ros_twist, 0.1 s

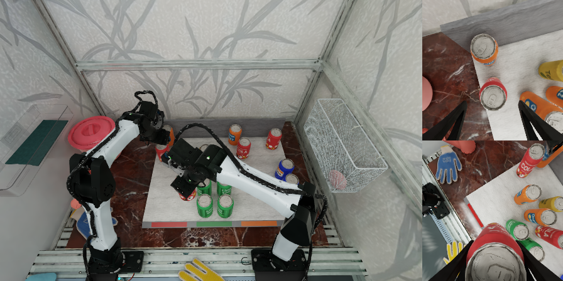R 206 39 247, 24 39 -89, 84 -54 -1, 66. L 475 185 167, 41 -10 -90, -25 -97 0, 80. Camera -130 -57 877, 64 0 -77, -1 -100 -1

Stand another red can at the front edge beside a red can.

right_twist: {linear: {x: -0.033, y: 0.054, z: -0.015}, angular: {x: -0.03, y: 0.01, z: 0.16}}
right_gripper: {position: 0.050}
left_twist: {linear: {x: 0.000, y: 0.000, z: 0.000}, angular: {x: 0.00, y: 0.00, z: 0.00}}
left_gripper: {position: 0.081}
